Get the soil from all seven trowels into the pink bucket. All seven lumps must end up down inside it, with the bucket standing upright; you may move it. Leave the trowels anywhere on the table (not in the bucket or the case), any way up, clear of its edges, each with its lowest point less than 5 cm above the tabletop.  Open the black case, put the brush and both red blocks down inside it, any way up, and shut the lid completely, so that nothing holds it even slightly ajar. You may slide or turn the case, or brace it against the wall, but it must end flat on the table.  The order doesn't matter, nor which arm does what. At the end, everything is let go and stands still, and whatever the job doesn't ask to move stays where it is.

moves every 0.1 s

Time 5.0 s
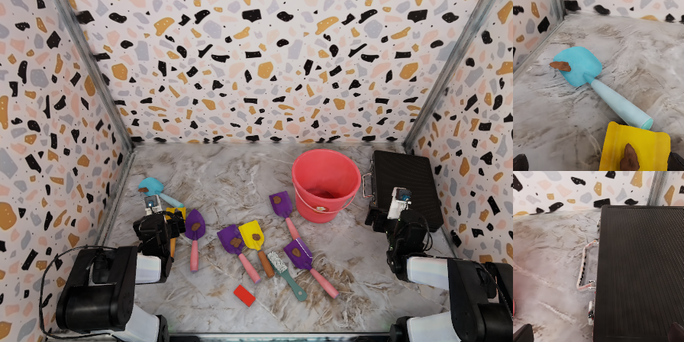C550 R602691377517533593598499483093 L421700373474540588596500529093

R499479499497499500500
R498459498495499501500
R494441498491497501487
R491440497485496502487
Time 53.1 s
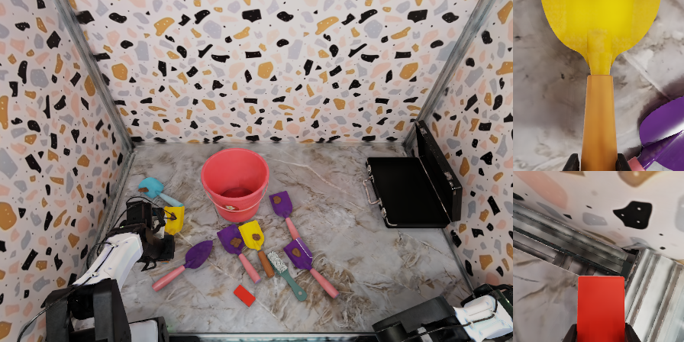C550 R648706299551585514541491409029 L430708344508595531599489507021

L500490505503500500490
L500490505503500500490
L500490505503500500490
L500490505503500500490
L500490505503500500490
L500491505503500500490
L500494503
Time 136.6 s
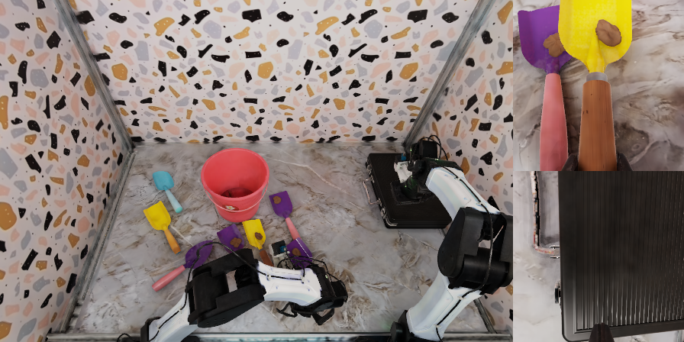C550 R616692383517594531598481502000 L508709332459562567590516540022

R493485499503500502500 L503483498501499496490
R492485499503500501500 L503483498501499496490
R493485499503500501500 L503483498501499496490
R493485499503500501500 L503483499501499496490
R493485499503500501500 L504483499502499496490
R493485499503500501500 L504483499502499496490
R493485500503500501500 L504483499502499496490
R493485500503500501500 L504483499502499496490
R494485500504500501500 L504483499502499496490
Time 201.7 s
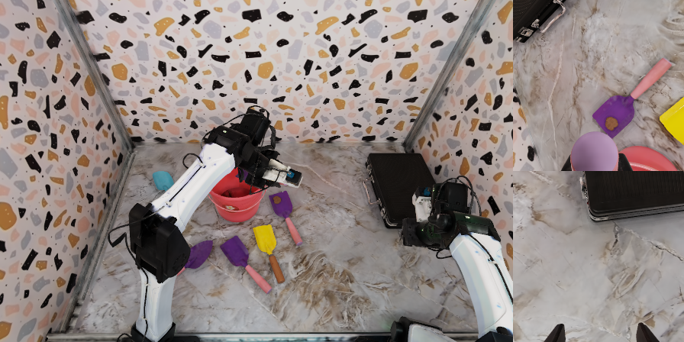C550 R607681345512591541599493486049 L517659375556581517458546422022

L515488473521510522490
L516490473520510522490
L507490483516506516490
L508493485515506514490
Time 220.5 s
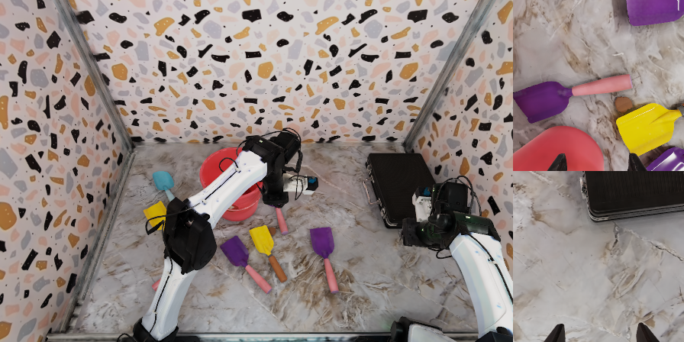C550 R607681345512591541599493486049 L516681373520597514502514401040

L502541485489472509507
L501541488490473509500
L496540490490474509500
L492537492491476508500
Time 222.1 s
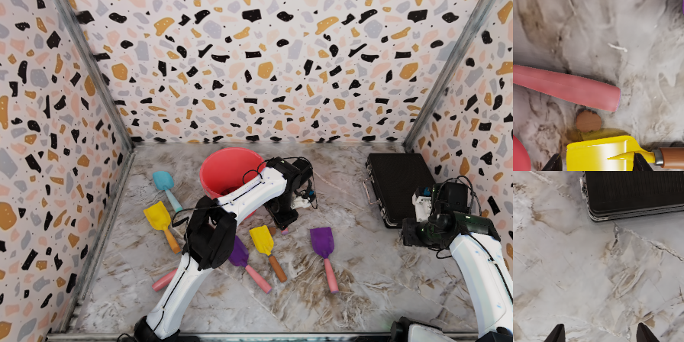C550 R607681345512591541599493486049 L516703368501600502545502411044

L493507499498499502500
L493506499
L493505499
L493505499
L493505499
L493505499
L493505499
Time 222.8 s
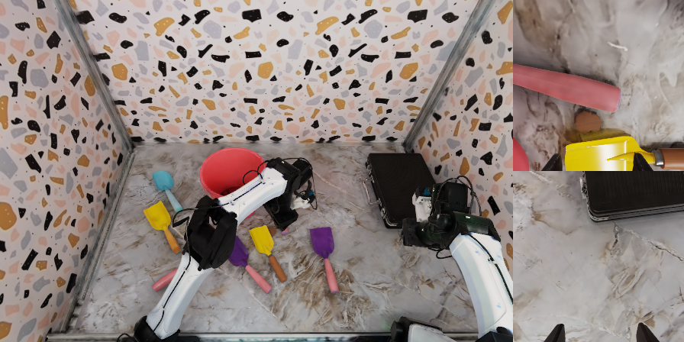C550 R607681345512591541599493486049 L516704368500600502545501411044

L494504499
L496502500
L498501500
hold
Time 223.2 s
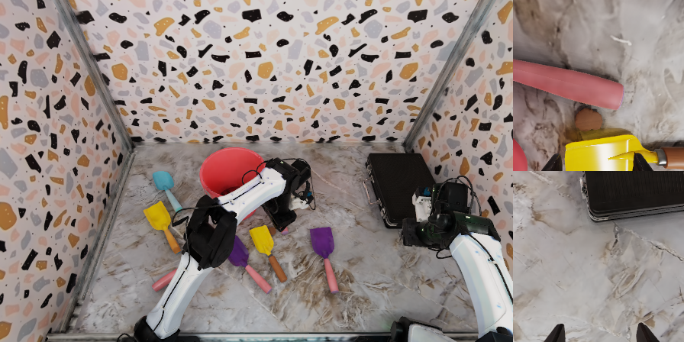C550 R607681345512591541599493486049 L514705368499600501546501411044

hold
L498503500
L496505501499500501500
L495507502498500502500
L495506503
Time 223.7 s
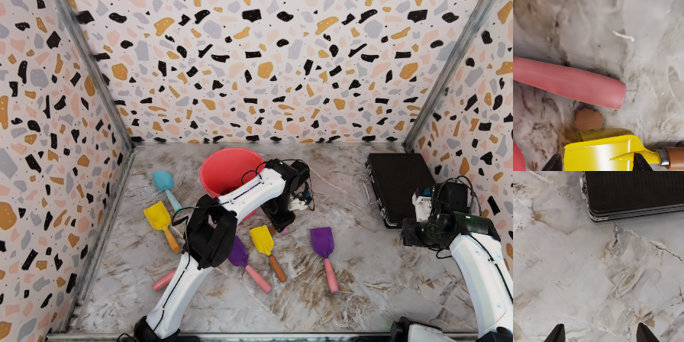C550 R607681345512591541599493486049 L514706368499600500546500411045

L495508503498501502500
L495507502
L496507502498501502500
L496508502498501502500
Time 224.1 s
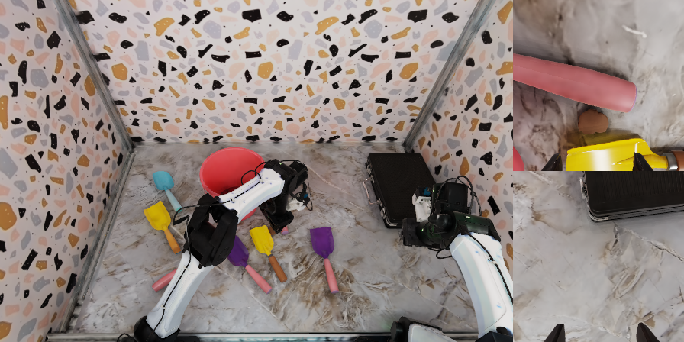C550 R607681345512591541599493486049 L512709369497600498547500412045

L496509501498502502500
L496508502
L497506502
L498506502
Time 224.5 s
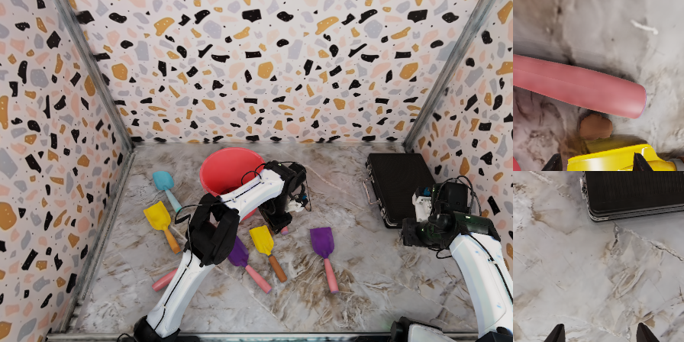C550 R607681345512591541599493486049 L511711369496600497547499412045

L498509501
L499510501
L499509501
L500508503
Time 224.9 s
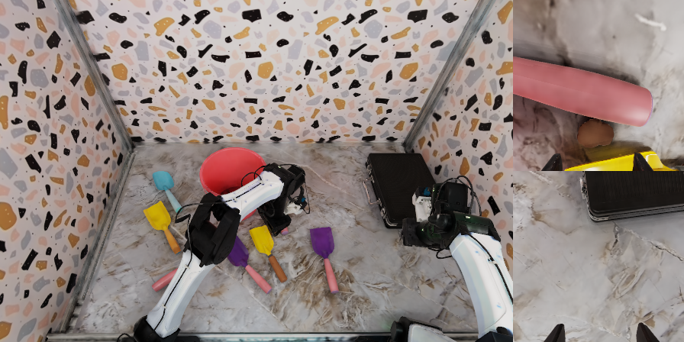C550 R607681345512591541599493486049 L510713369495600496547499412045

L500508503
L500509503
L499511501
L500511502
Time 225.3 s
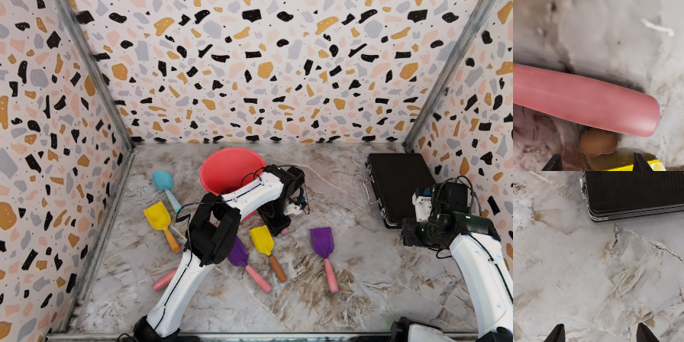C550 R607681345512591541599493486049 L510715369495600496547499412045

L499510501
L500510502
L500511502
L500510501
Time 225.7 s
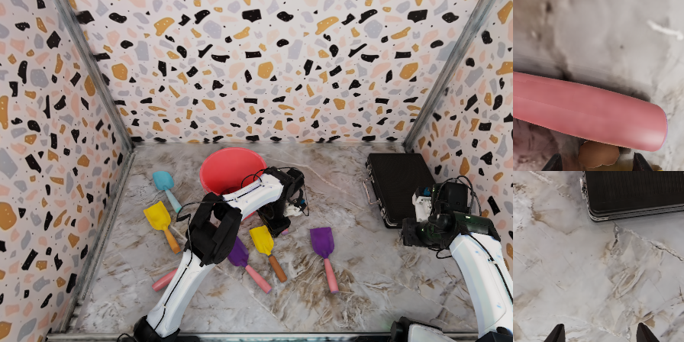C550 R607681345512591541599493486049 L510717369496600497547499412045

L500510501
L500510501
L500510501
L499511500
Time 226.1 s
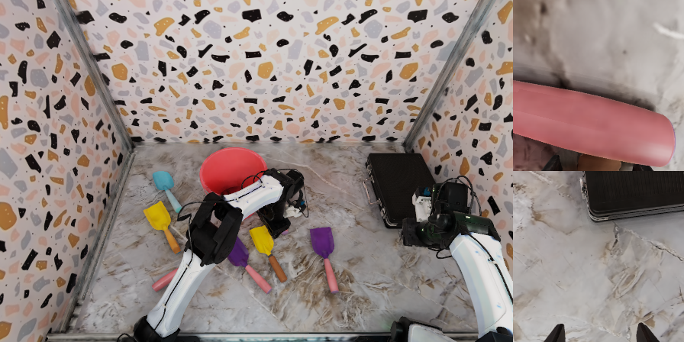C550 R607681345512591541599493486049 L511719369496600497547499412045

L500500500500500500500
hold
L500499500
L500498500
L500498500
L501498500
L501498500500500500490
L500498500500500500490
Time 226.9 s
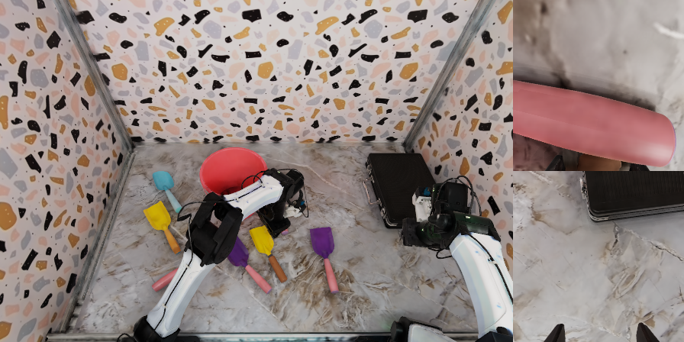C550 R607681345512591541599493486049 L510719369496600497547499412038

L500498500500500500489
L501498500500500500495
L501498500500500500493
L501498500500500500495
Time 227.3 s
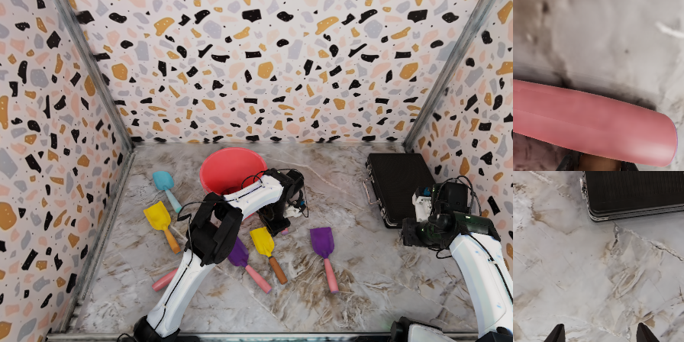C550 R607681345512591541599493486049 L510719369495600497547500412028

L501498500500500500492
L501498500500500500495
L501498500
L501498500
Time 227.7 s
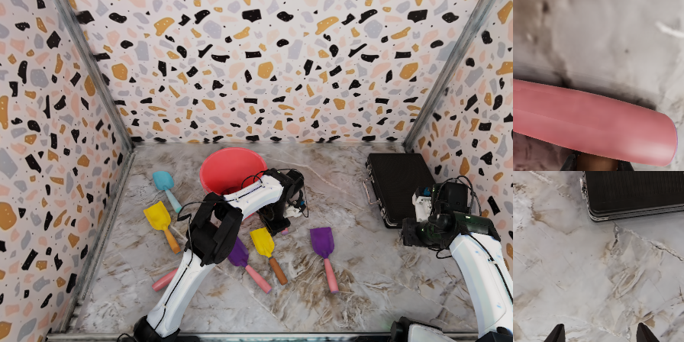C550 R607681345512591541599493486049 L510719369495600497547500412023

L503490499
L504482499
L506475496501500499500
L506472492501501499500
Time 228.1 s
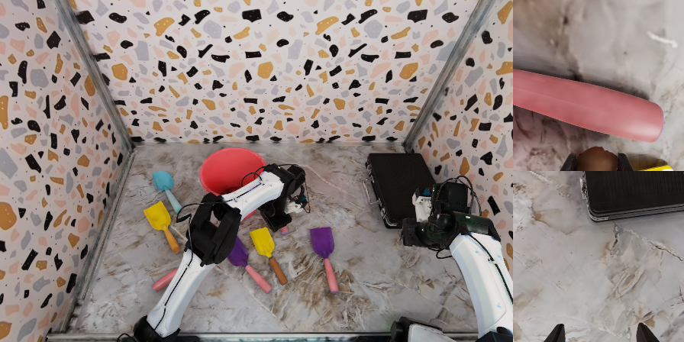C550 R607681345512591541599493486049 L511714370496600498548500412023

L506468488502501498500
L509459488504501496500
L509461491505501495500
L507466495505500495500
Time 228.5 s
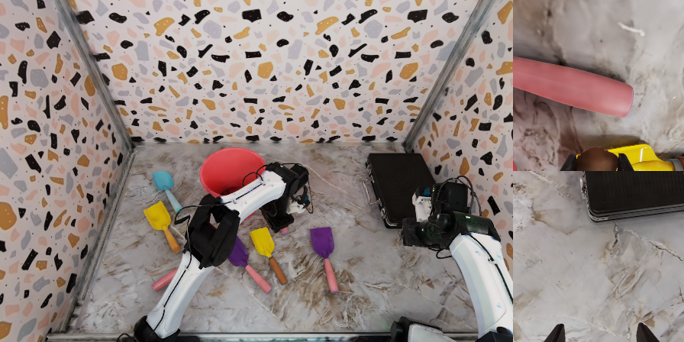C550 R607681345512591541599493486049 L513709367496600498547500412023

L505476498504500496500
L503484498502500497500
L503486498502500498500
L503486498502500497500
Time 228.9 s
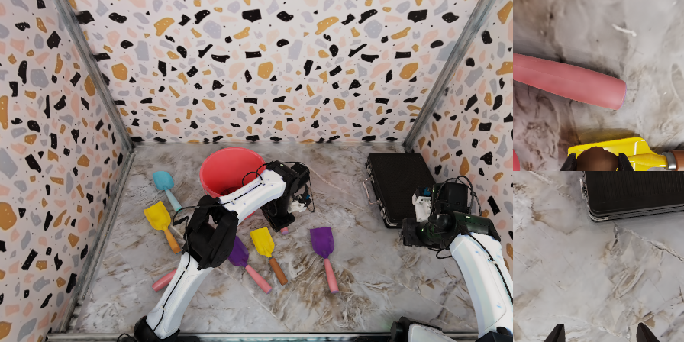C550 R607681345512591541599493486049 L513707367497600499547501412023

L504486499502501497500
L504486499502501497500
L504486499502501497500
L504486499503501497500
L505486499503501497500
L505486499503501497500
L504486500503501497500
L504486500503501497500
L504486500503501497500
L504486500503501497500
L504486500503501497500
L504486500503501497500
L504487500502501497500
L503489501502500498500
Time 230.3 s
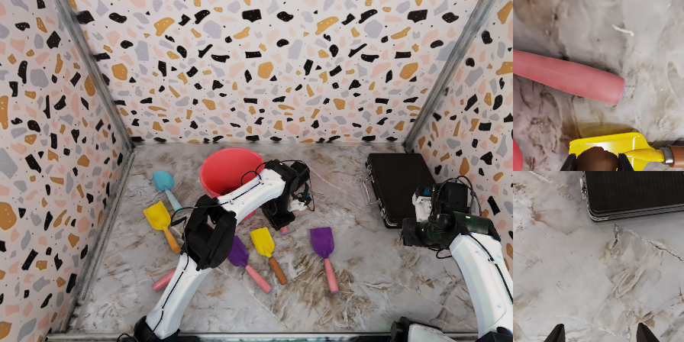C550 R607681345512591541599493486049 L513705367498600500548501412023

L502494500
L501498500
L501498500
L501498500
L501498500
L499487500503496499500
L497475499505491499500
